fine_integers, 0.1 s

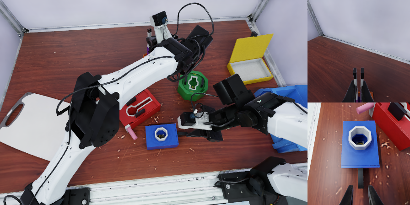R 170 -123 65, 2 64 -77, 100 -1 2, 22. L 476 -25 165, 84 47 -26, 48 -88 -2, 10. Camera 10 11 617, 44 -5 -90, -9 -100 0
16953,-12289,6548,-18266,-18206,-6788,2151,47583,-2450,16476,-22000,-5463,-16774,1008

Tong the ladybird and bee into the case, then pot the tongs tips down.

16943,-12290,6545,-18269,-18200,-6765,2224,47444,-2547,18629,-22057,-5496,-16926,482
